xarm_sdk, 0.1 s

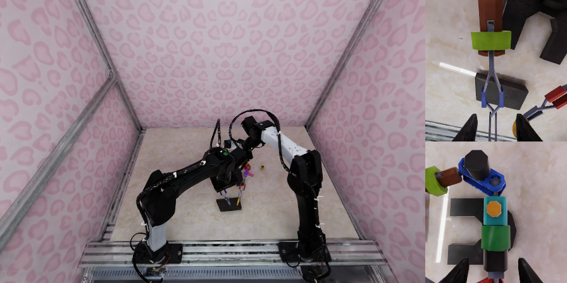R 398 -46 130, -3 50 -87, 100 5 0, 50. L 237 22 129, 7 -4 -100, 37 -93 6, 42. Camera -133 67 872, 66 0 -75, -1 -100 -1
right.set_servo_cartesian([397.8, -45.8, 130.4, 180.0, -29.8, 93.1])
right.set_gripper_position(462)
left.set_servo_cartesian([237.0, 22.2, 128.6, 176.4, -2.8, 21.9])
left.set_gripper_position(384)

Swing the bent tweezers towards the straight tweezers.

right.set_servo_cartesian([398.9, -30.5, 115.1, 179.6, -29.6, 93.2])
right.set_gripper_position(465)
left.set_servo_cartesian([236.3, 25.2, 105.5, 177.1, -2.6, 21.8])
left.set_gripper_position(382)
